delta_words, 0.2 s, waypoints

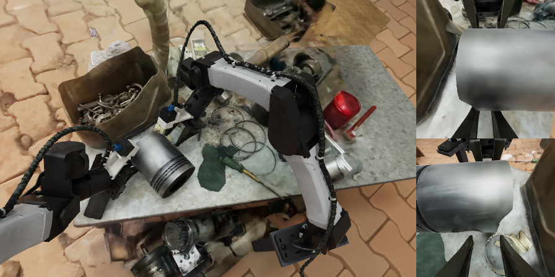R -29 561 306, -50 67 -54, -71 4 71, 45. L -128 572 215, 56 60 57, 71 0 -70, 21. Camera 623, 11 87 48, 99 -13 0

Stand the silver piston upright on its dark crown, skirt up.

R left 8 up 4 near 3 tipaway 1 tipleft 1 close 1 L right 0 close 21
